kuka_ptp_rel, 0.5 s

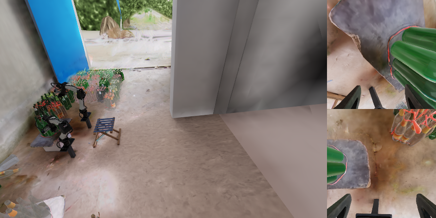R joints -13 77 99 -84 -6 -12, 277 -324 527, 48 0 -88, 1 -100 1, 94. L joints -26 49 49 -64 1 -88, 177 188 379, 38 -22 -90, 79 -43 44, 66. Camera -1187 1599 1693, 0 -82 -58, -100 0 0

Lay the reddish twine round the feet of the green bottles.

L: PTP_REL {A1 -0.14, A2 -0.04, A3 -0.02, A4 -0.08, A5 -0.04, A6 -0.10}
L: GRIP(66.1)
